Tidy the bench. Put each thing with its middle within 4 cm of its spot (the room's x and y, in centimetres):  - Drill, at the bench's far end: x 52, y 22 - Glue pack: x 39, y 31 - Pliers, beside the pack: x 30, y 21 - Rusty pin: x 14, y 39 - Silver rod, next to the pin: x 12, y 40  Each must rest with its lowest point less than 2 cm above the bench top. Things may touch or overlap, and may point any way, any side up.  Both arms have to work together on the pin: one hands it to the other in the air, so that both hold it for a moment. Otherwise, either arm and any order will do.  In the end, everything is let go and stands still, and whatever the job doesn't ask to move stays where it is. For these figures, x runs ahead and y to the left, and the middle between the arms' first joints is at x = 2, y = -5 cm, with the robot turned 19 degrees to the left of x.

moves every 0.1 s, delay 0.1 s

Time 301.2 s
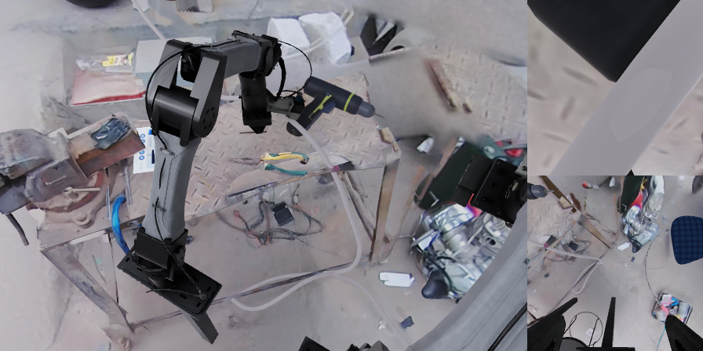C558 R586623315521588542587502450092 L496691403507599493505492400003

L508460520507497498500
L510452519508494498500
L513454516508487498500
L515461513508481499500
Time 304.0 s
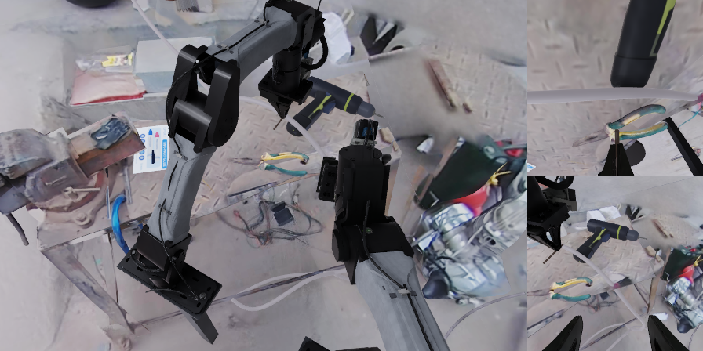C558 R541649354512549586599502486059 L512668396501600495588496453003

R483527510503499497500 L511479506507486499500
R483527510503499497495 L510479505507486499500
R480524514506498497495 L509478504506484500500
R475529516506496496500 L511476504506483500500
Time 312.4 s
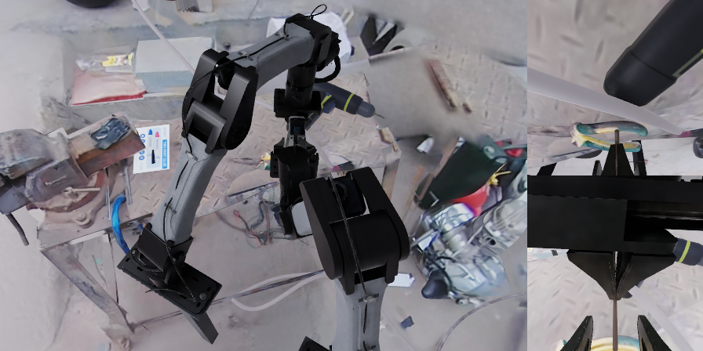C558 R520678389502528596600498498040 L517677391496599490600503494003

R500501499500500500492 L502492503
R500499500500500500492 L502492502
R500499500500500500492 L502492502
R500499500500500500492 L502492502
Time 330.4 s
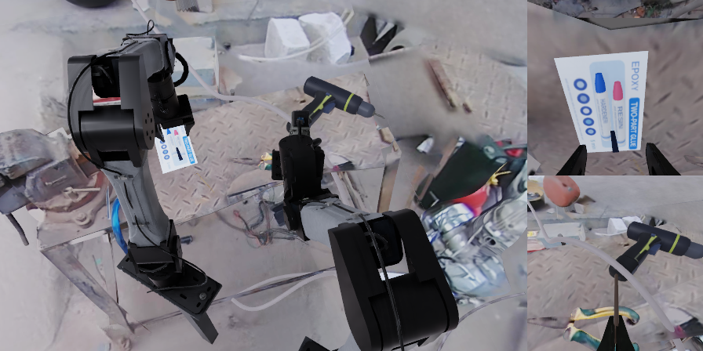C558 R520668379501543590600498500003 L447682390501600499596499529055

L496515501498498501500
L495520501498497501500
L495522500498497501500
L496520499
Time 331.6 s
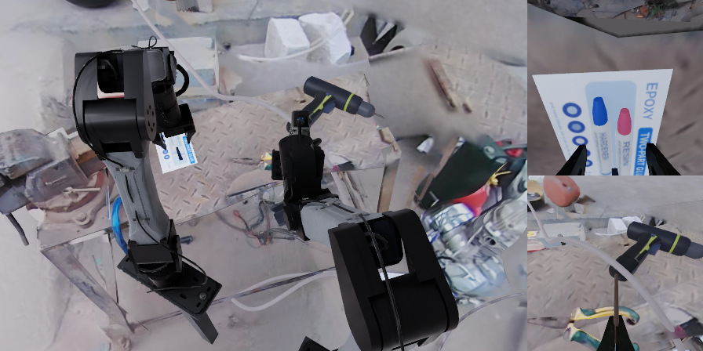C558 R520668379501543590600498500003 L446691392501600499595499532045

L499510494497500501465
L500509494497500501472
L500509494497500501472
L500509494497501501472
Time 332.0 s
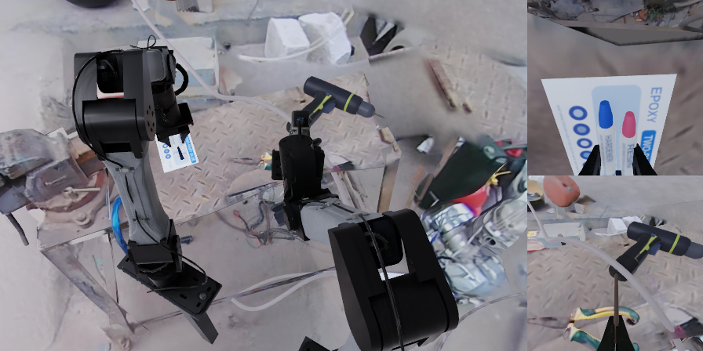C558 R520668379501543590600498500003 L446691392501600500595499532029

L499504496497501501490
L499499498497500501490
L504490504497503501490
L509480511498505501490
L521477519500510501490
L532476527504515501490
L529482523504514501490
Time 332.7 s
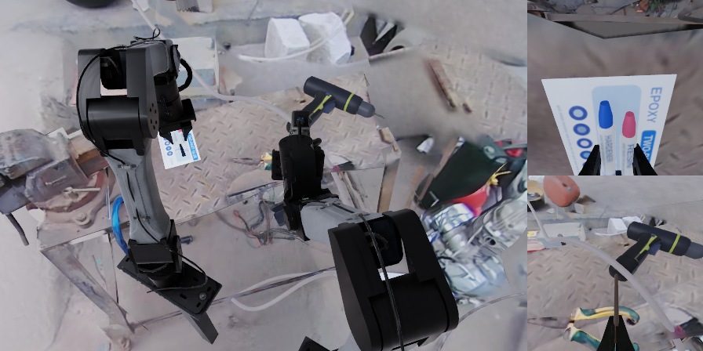C558 R520668379501543590600498500003 L451687394501600495596500526029

L531486519503515501490
L534488519503517501490
L535488520503518501490
L538488520504519500490
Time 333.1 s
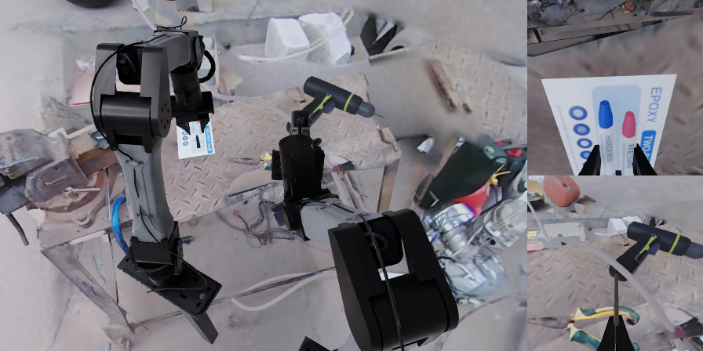C558 R520668379501543590600498500003 L460685397501600496599500514029

L539488520503520500490
L537488519503519500490
L539488519503519500490
L540488519503520500490
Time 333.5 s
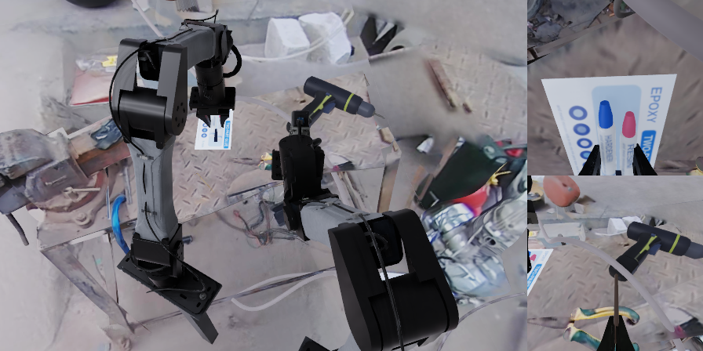C558 R520668379501543590600498500003 L472684401500600496600499496029

L538488519504519500490
L540488518504519499490
L541487518503520499490
L539488518503519499490
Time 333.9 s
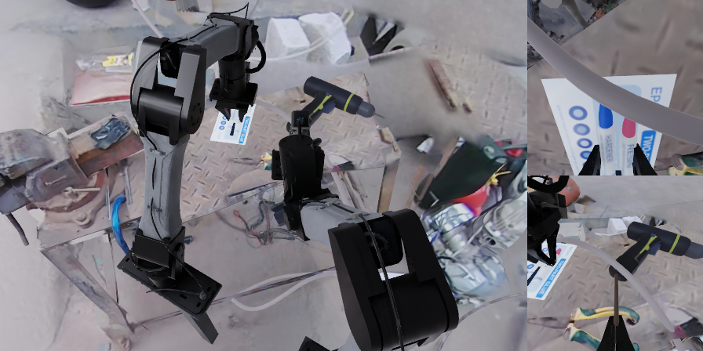C558 R520668379501543590600498500003 L484682405500600496598499479029

L542490518503520499490
L543491517503521499490
L537492515503518499490
L531500512503518499490
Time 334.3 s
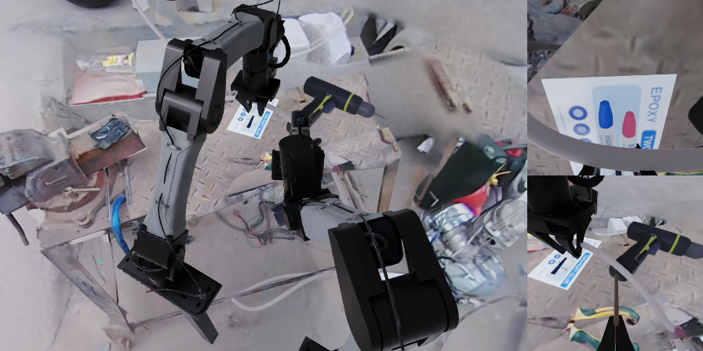C558 R520668379501543590600498500003 L498682410500600496591499459029

L525505511503516499490
L519505509502514499490
L514507506502512499490
L510505505503510499490
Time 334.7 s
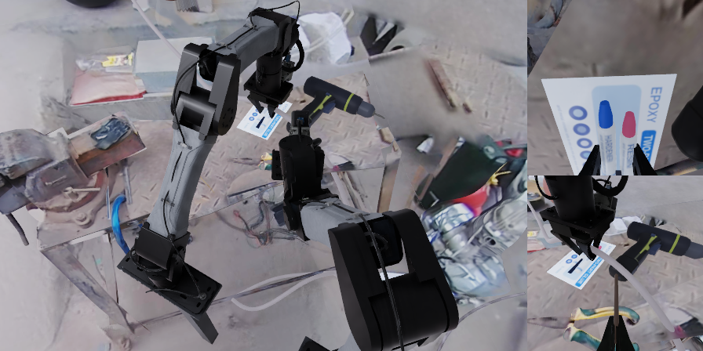C558 R520668379501543590600498500003 L502685411499600495587498450029

L509505504503508499490
L506508500501507500490
L505510497500507500490
L505508497500506500490
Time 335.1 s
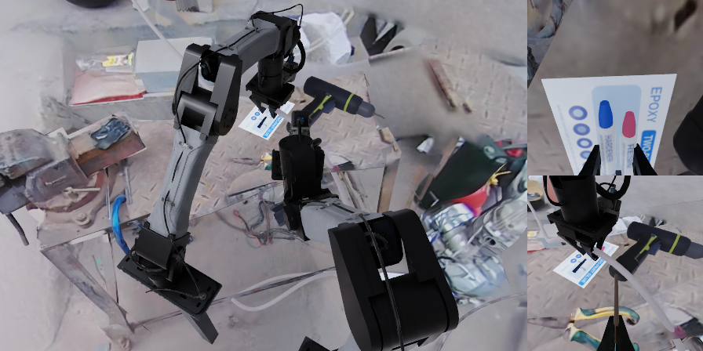C558 R520668379501543590600498500003 L503688413501600498584498446029

L505507497500506500490
L505507498500506500490
L505507498500506501490
L505505497500505501490
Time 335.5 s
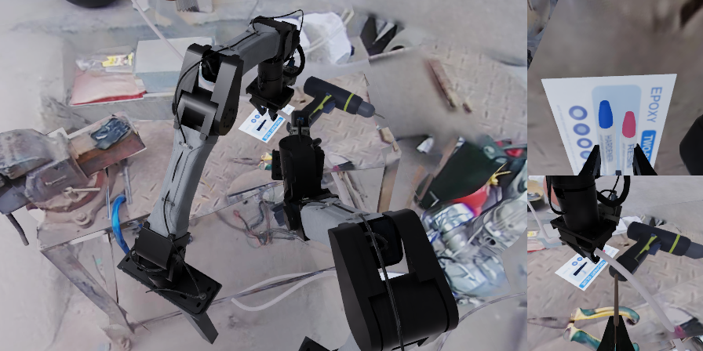C558 R520668379501543590600498500003 L503690413501600498583498444029

L505504498500505501490
L505503497500504500490
L505502498500504500490
L505502497500504500490
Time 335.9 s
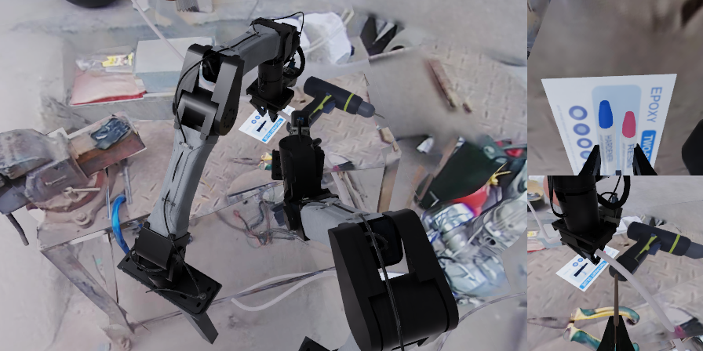C558 R520668379501543590600498500003 L503691413501600498583498444030

L505501498500504501490
L504501497500504501490
L505501497500504501490
L505501497500504500490
L505501497500504500490
L505501497499504500490
L504501497500504501490
L504501497500504501490
L504501497500504501522
L505501497500504500522
L505501497500504500518
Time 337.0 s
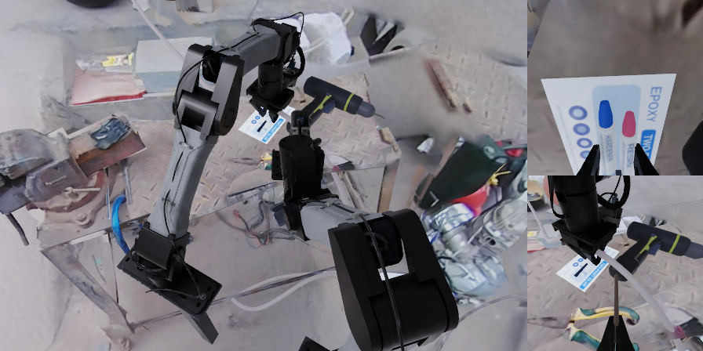C558 R520668379501543590600498500003 L504691413501600498582498443040

L504500498500504501500
L503501498500503501500
L504500498500503501500
L504495498500504500500
L504489498500503500500
L501477496
L499466496502502499500
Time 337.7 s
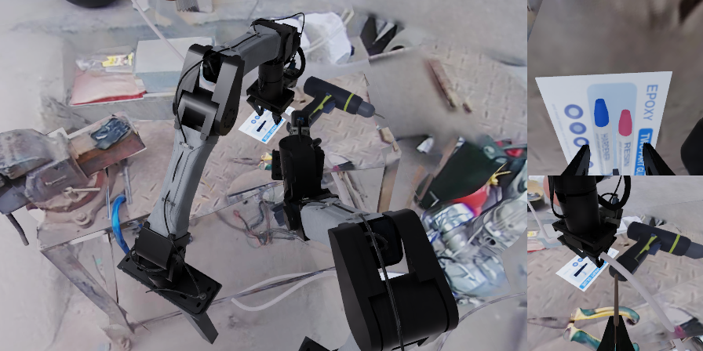C558 R520668379501543590600498500003 L503691412500600497582498443050

L491461493507500497500
L484456489512498495500
L483457488511497495500
L478466486511496495495
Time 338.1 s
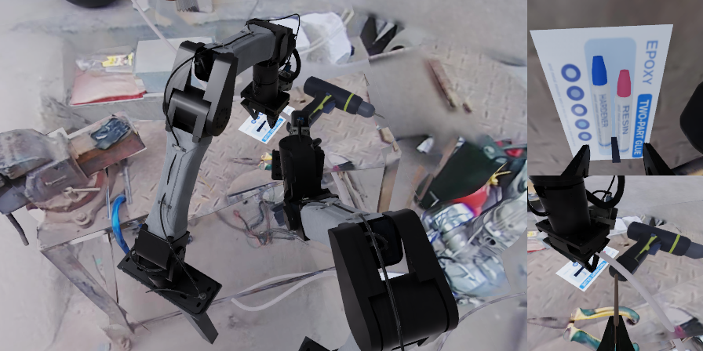C558 R520668379501543590600498500003 L499686407500600497583498444050

L475479481510494495495
L469485472508493496500
L479483481507495496500
L480481483508495496500
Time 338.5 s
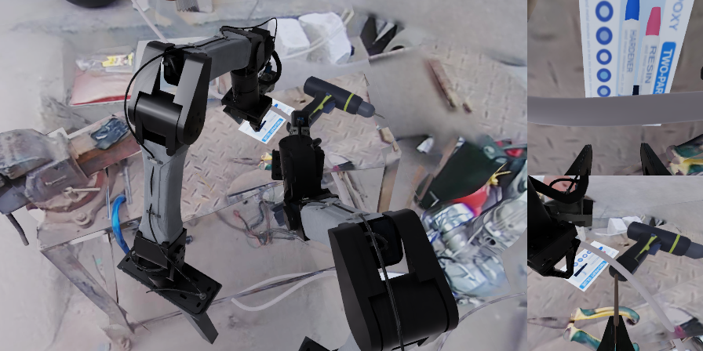C558 R520668379501543590600498500003 L489683400504600505586499450046

L479484481509495495500
L472485474509493494500
L481484483508495495500
L481484483508495495493
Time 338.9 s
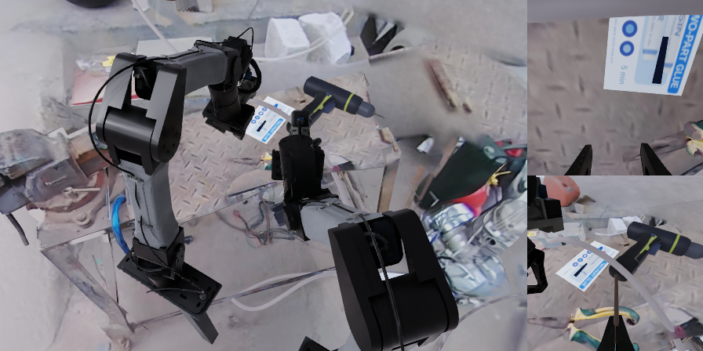C558 R520668379501543590600498500003 L480682392506599511590499456046

L480488481509495495493
L472488474509494495500
L481487483508496495500
L482488483508497495500
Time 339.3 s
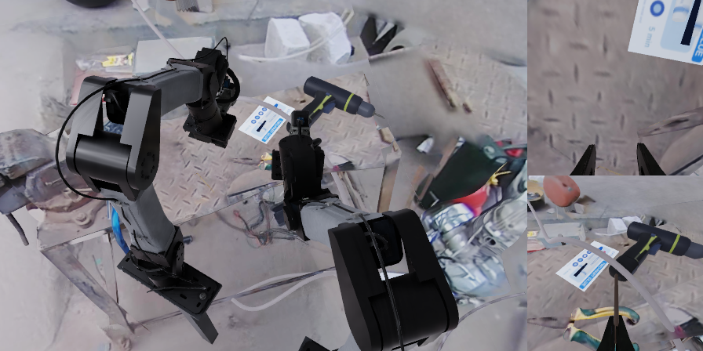C558 R520668379501543590600498500003 L471681385509598518593498464039

L480490481509497495500
L473490474510496495500
L483489484509499497500
L483490484509500497493
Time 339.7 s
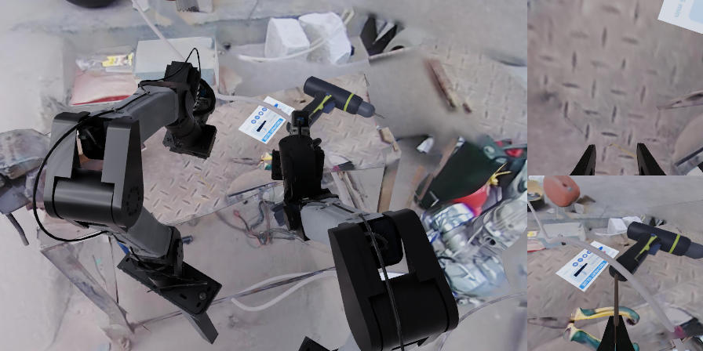C558 R520668379501543590600498500003 L462681377511596525596496472039

L480492481509499497493
L473492475510497497500
L483491485509500498500
L484493484509501498500
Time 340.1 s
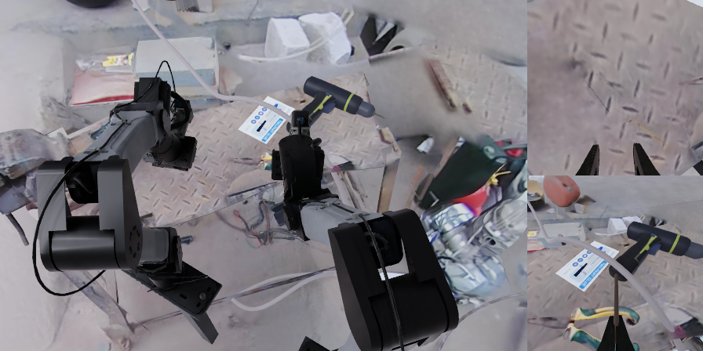C558 R520668379501543590600498500003 L453680370511594533598496479033

L480495480509500498500
L475494475510499499500
L485493483508502499500
L486494483508503499494
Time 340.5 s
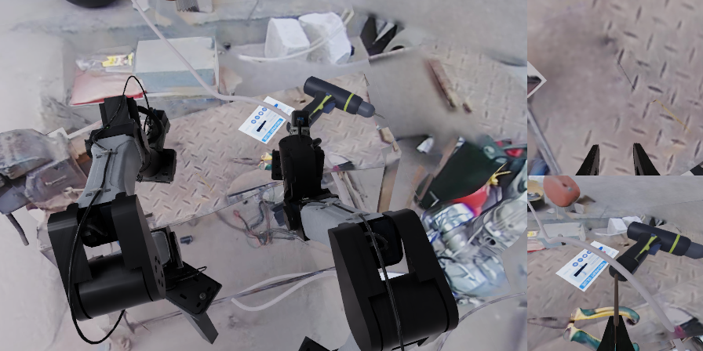C558 R520668379501543590600498500003 L444680363510591540599495487033

L482495480509502499494
L477495476511501499500
L487493486510505500500
L488493487510506501500
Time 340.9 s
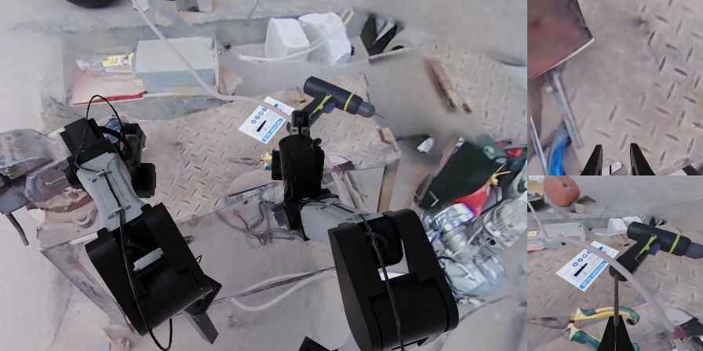C558 R520668379501543590600498500003 L435680355508589546600493496027

L484493483511505501500
L477494478512502501500
L486494488511506502500
L485494490512507503493
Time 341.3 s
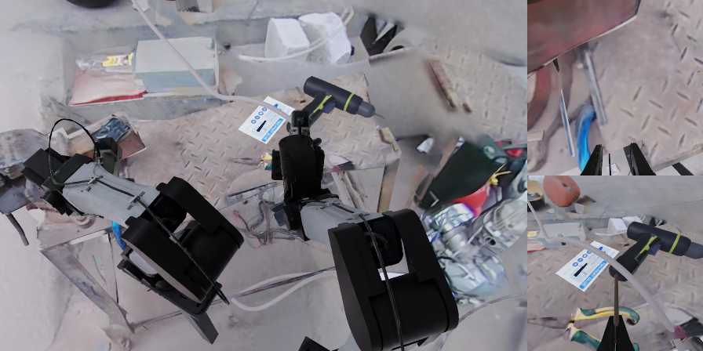C558 R520668379501543590600498500003 L427680347506585552599491503027

L482493489512505504493
L478492488512504504500
L480489493511505506500
L479489497510505508500
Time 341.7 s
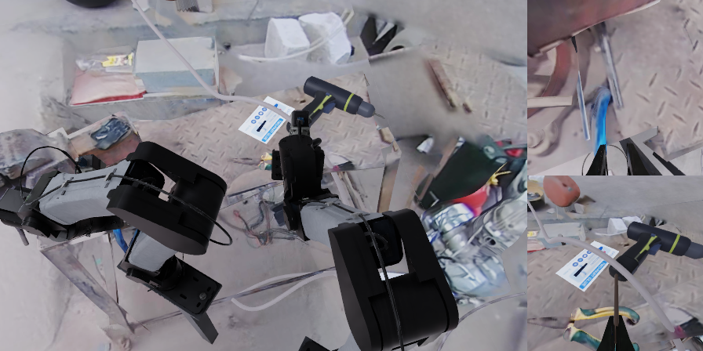C558 R520668379501543590600498500003 L422682341509581557599485507021

L479489500509505509500
L481491501508504508500
L481491502507503508500
L481490502506502508500
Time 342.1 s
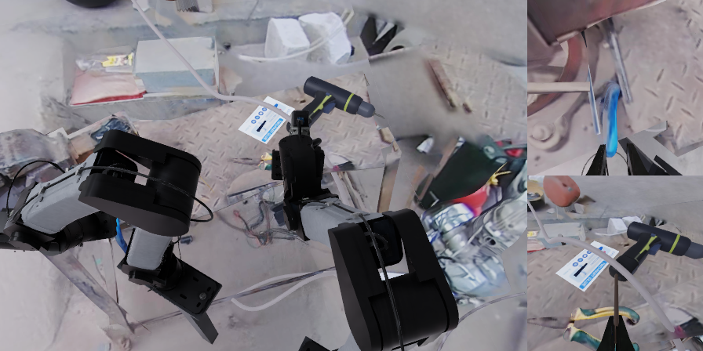C558 R520668379501543590600498500003 L419684339509578561599484506021

L483489503505502507500
L485491505505502507500
L485493506505502507500
L487495507504502506500
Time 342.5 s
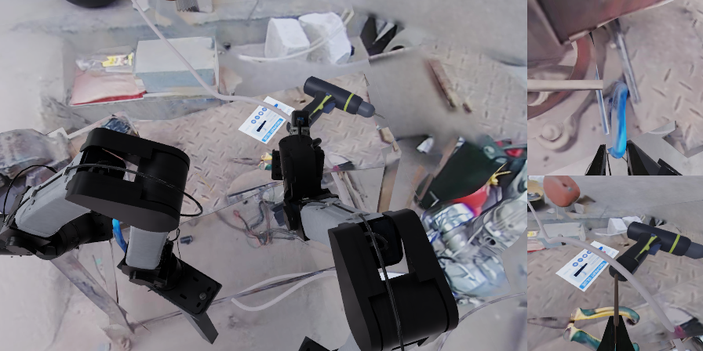C558 R520668379501543590600498500003 L416685339508577563599485505021

L491494506504502505500
L494493506504501504500
L495492505504501503500
L496492505503501503500
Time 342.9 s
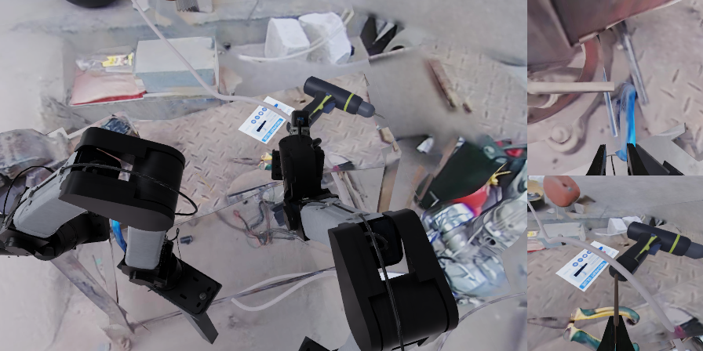C558 R520668379501543590600498500003 L414685339506577564599488505021

L496492505503502503500
L496492505503502503500
L496493505503501503500
L496492505503501503500
L496493505503501503500
L496493505503501503500
L496492505503501503500
L497492505503501503500
L496492505503501503500
L496493507504503503500
L495494509504504504500
L492495514505507506500
L492496518505509507500
L494495516505508505500
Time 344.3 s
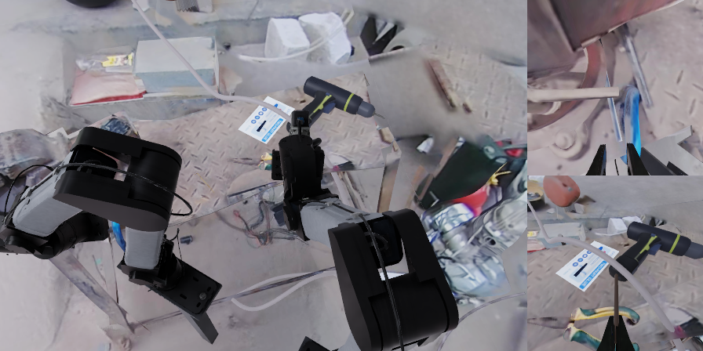C558 R520668379501543590600498500003 L413686341506577564599490502021

L495494515505508504495
L494494515505507505495
L492493515505508506500
L492492515505507506500
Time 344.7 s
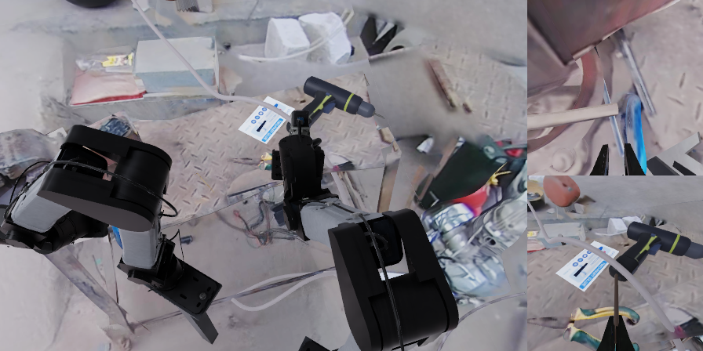C558 R520668379501543590600498500003 L413687344509576565600492496016

L492491513505506505500
L491490513505506506500
L490490513505507506500
L490489512505506506500
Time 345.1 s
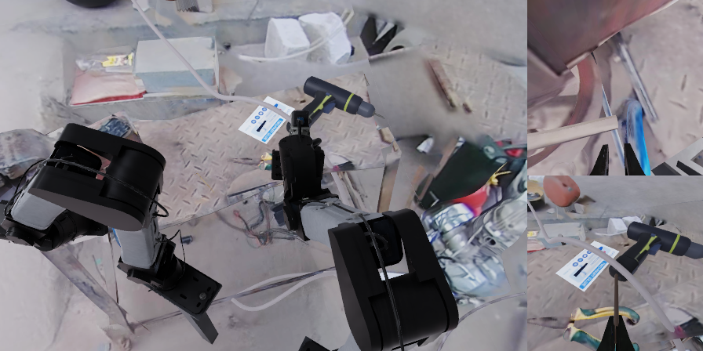C558 R520668379501543590600498500003 L412688346511575565599492492016

L491489510505505506500
L491488509505504506500
L491488508505504506500
L492488508504504506500
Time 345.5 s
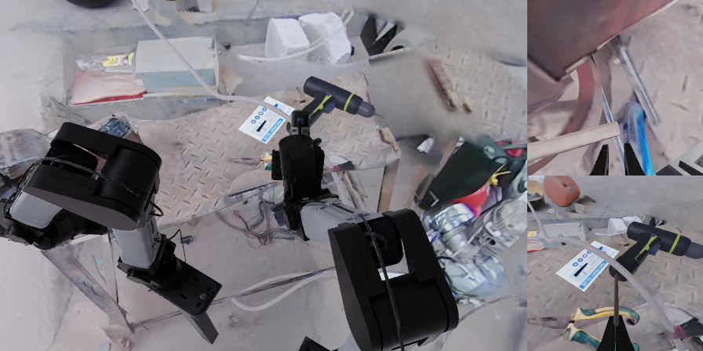C558 R520668379501543590600498500003 L412689346512575565599493490016

L492488508504503506500
L491488508504503505500
L492488508504503505500
L492488508504503505500
L492488508504503505500
L492488507504503505500
L492488507504503505500
L493490506504502505500
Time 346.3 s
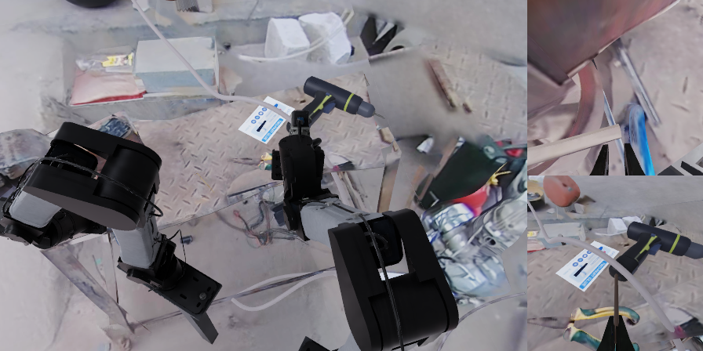C558 R520668379501543590600498500003 L412688347511574566599494490016

L494491506503502504500
L494492505503502504500
L495492505503502504500
L495492505503502504500
L495492505503502504500
L495492505503502504500
L495492505503502504500
L495492504502502504500
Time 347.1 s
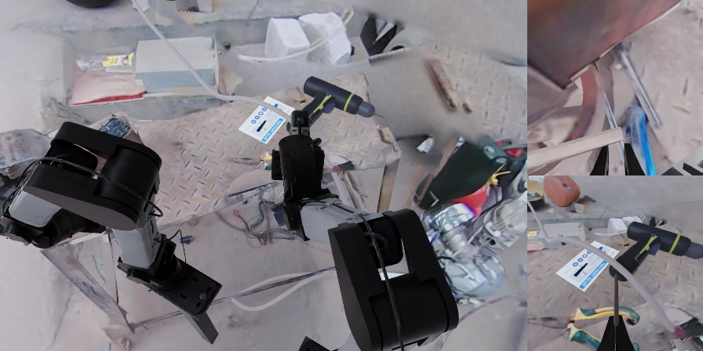C558 R520668379501543590600498500003 L411688348511574567599495489016

L495494503501502503500
L497496501
L498497501
L499498500
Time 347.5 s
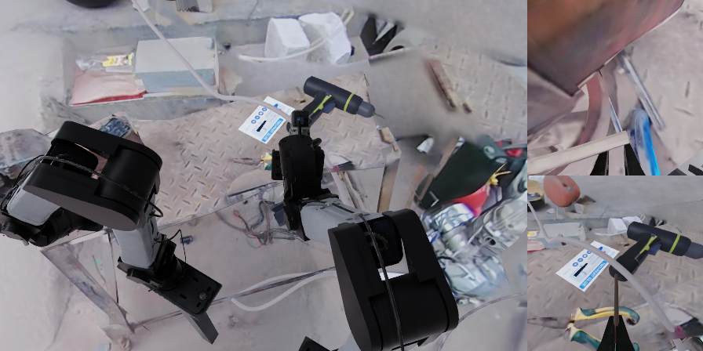C558 R520668379501543590600498500003 L410686348510573567599497487016

L499498500
hold
hold
hold
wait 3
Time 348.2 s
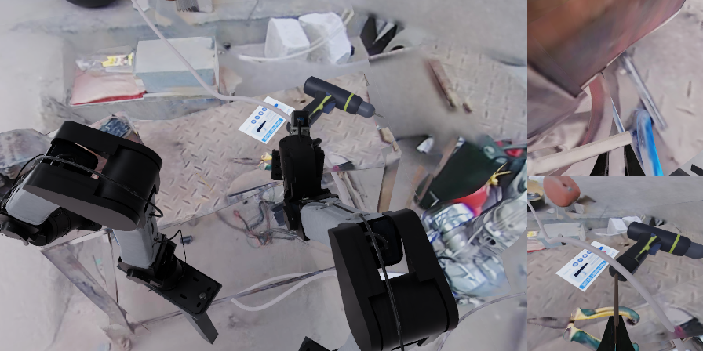C558 R520668379501543590600498500003 L410686349510573568599499487016

hold
L502501501
L504503502500501498500
L506506502500502497500
L508509502499502495500
L508511501499502494500
L508512500499502493500
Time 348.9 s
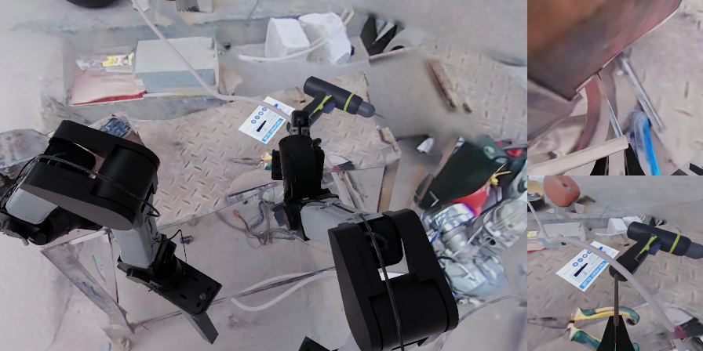C558 R520668379501543590600498500003 L411687349513573567599497485016

L506509500499501495500
L504509500499501496500
L502509500499500497500
L502510500499500496500
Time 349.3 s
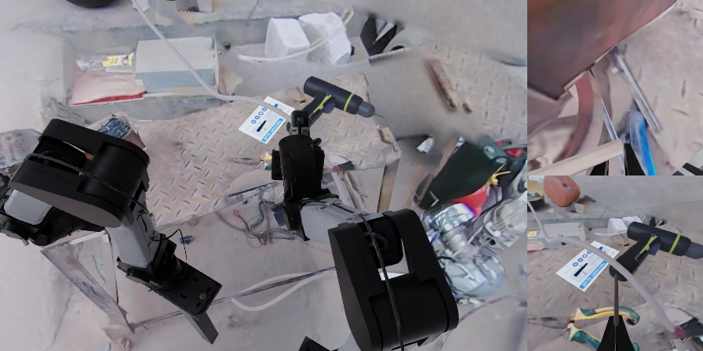C558 R520668379501543590600498500003 L412689349516573566598492484016

L502510500499500497500
L502508500
L502506500
L502505500
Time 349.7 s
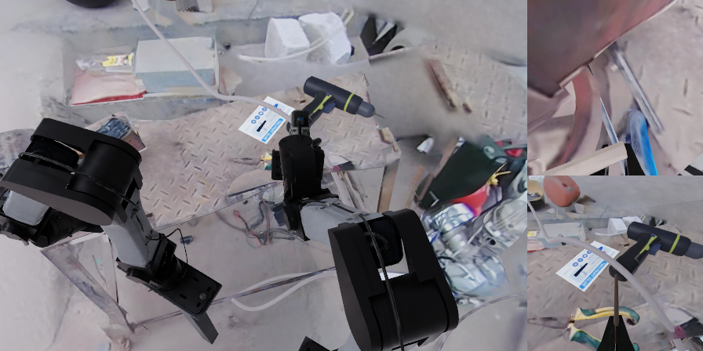C558 R520668379501543590600498500003 L412690349518573566598490484016

L502505500
L502504500
L502504499
L502504499
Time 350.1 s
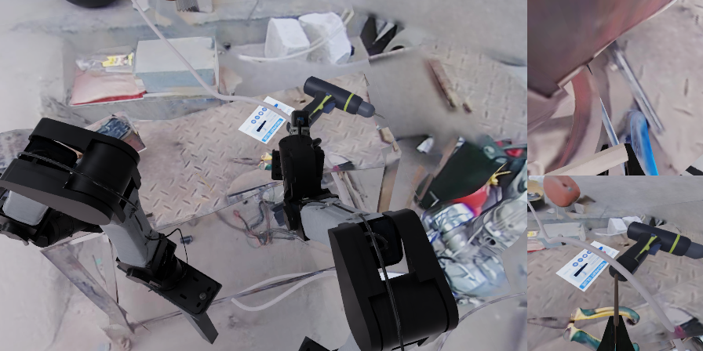C558 R520668379501543590600498500003 L412691349518573566598490484016

L502504499
L502503499
L502503499
L502503499
L502503499
L502503499
L502503499
L502503499
L502503499
L502502499
L502502499
L502502499
L502503499
L502504499
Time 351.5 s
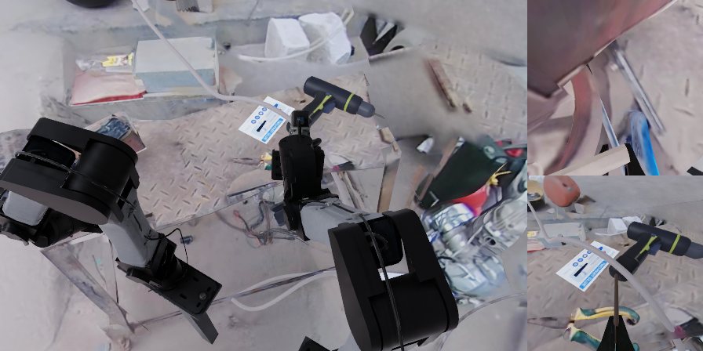C558 R520668379501543590600498500003 L412691349518573566598490484016

L502505499
L502505499
L503505499499500498495
L503505498499500498495
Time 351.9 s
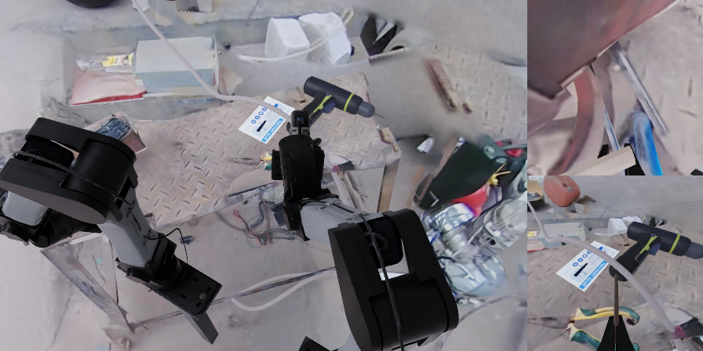C558 R520668379501543590600498500003 L411691350518572567598491484015

L504505498498500498493
L504505497498500498494
L503505497497500498495
L503505497497500498495
